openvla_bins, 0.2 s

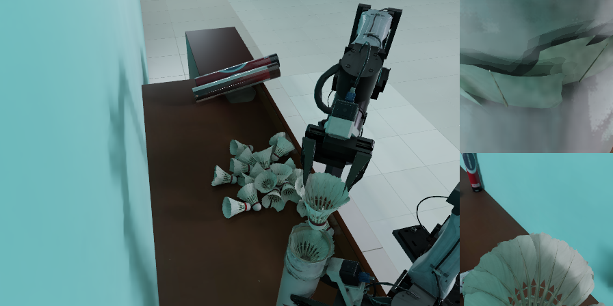R 139 56 514, -38 82 -42, -91 -27 30, 55. L 139 248 655, -87 -27 40, 48 -62 63, 66. Camera 875, 0 -74 -68

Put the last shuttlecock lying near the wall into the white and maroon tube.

126 139 135 127 128 128 139 128 128 128 128 128 128 164
